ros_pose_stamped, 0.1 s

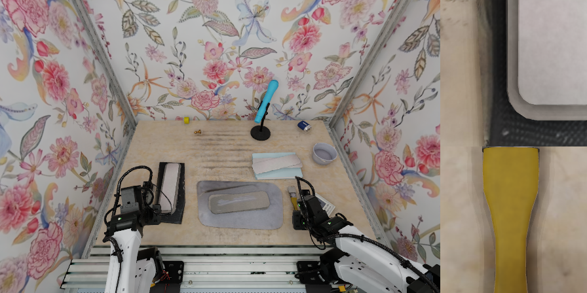R 199 -253 17, 52 -2 -85, -2 -100 1, 39. L 187 330 93, 49 1 -87, 2 -100 0, 39. Camera -124 67 863, 64 1 -77, 0 -100 -1
right_pose: {position: {x: 0.1986, y: -0.2526, z: 0.0171}, orientation: {x: 0.963, y: -0.007, z: 0.270, w: 0.007}}
right_gripper: {position: 0.0386}
left_pose: {position: {x: 0.1874, y: 0.3299, z: 0.0934}, orientation: {x: -0.967, y: -0.011, z: -0.255, w: 0.004}}
left_gripper: {position: 0.0386}

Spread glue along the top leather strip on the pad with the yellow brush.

right_pose: {position: {x: 0.1987, y: -0.2526, z: 0.0171}, orientation: {x: 0.963, y: -0.007, z: 0.270, w: 0.007}}
right_gripper: {position: 0.0356}
left_gripper: {position: 0.0382}
